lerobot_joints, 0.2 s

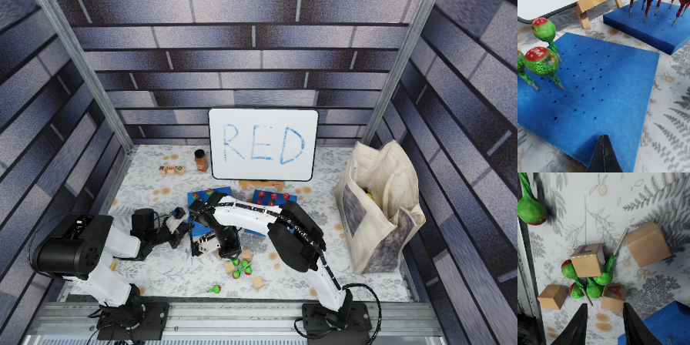R joints 60 120 96 -76 -2 -44, 176 12 72, -12 -13 -98, 96 23 -15, 35. L joints -3 94 15 38 41 32, 293 182 30, 54 -67 -50, -79 -61 -5, 0. Camera -142 -76 873, 64 0 -77, 0 -100 0
{"right_j1.pos": 60.1, "right_j2.pos": 120.2, "right_j3.pos": 96.5, "right_j4.pos": -75.6, "right_j5.pos": -1.6, "right_j6.pos": -43.5, "right_grip.pos": 37, "left_j1.pos": -2.7, "left_j2.pos": 94.0, "left_j3.pos": 15.1, "left_j4.pos": 38.5, "left_j5.pos": 40.7, "left_j6.pos": 32.2, "left_grip.pos": 0}

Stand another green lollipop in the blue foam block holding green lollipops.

{"right_j1.pos": 58.2, "right_j2.pos": 124.2, "right_j3.pos": 100.9, "right_j4.pos": -80.0, "right_j5.pos": -6.0, "right_j6.pos": -47.9, "right_grip.pos": 37, "left_j1.pos": -2.9, "left_j2.pos": 94.0, "left_j3.pos": 14.8, "left_j4.pos": 34.9, "left_j5.pos": 40.0, "left_j6.pos": 32.0, "left_grip.pos": 0}
